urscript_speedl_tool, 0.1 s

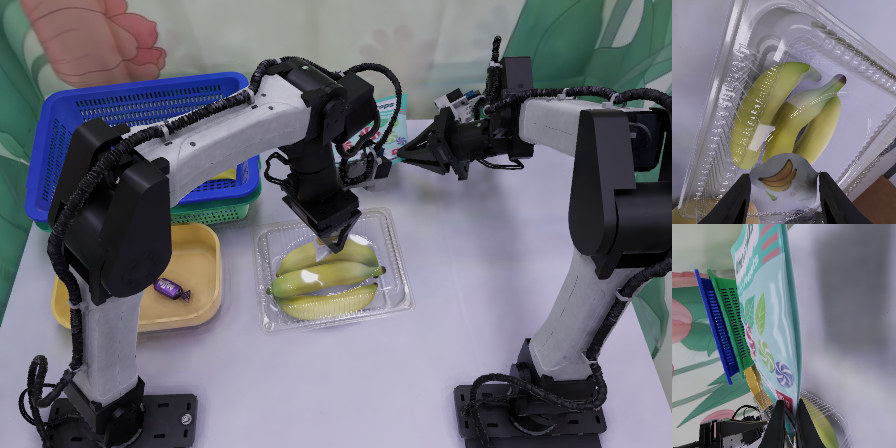R 112 663 513, -83 52 18, 50 85 -17, 8. L -13 656 362, 12 97 -23, 57 -26 -78, 50. Camera 768, 0 87 50, 100 0 0

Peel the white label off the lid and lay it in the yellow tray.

speedl(in_tool([0.000, 0.000, 0.000, 0.00, 0.00, 0.00]), a=5) # right
rq_move(255) # right
speedl(in_tool([-0.003, 0.005, -0.019, 0.00, 0.00, 0.00]), a=5) # left
rq_move(147) # left
